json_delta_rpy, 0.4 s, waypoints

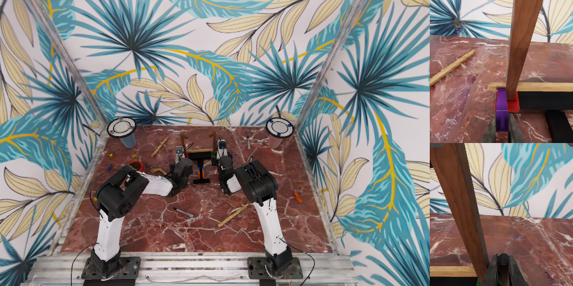R 525 -103 81, 99 12 -11, 12 -99 0, 13. L 461 86 66, 91 10 -40, 11 -99 0, 13. Camera -110 -60 911, 63 -2 -78, 0 -100 2

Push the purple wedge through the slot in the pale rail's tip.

{"right": {"grip": 0.00}, "left": {"position": {"x": 3.0, "y": -0.2, "z": 0.3}, "rotation": {"roll": -0.3, "pitch": 0.0, "yaw": -1.2}, "grip": 0.00}}
